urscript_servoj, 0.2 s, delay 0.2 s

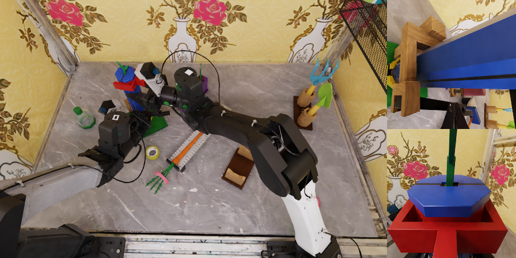R joints 40 132 96 34 -34 -4, 425 187 225, 26 96 -3, 96 -26 5, 48. L joints -24 85 33 28 -7 -64, 390 162 141, 89 -23 -40, 21 -57 80, 0. Camera 10 -9 726, 49 3 -87, 2 -100 -2
servoj([0.7053, 2.3000, 1.6698, 0.5931, -0.5935, -0.0709]) # right
rq_move(119) # right
servoj([-0.4108, 1.4807, 0.5732, 0.4913, -0.1265, -1.1188]) # left
rq_move(255) # left

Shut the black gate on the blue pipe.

servoj([0.7054, 2.3061, 1.6665, 0.5767, -0.5934, -0.0730]) # right
rq_move(240) # right
servoj([-0.4392, 1.5146, 0.5806, 0.4673, -0.1420, -1.1180]) # left
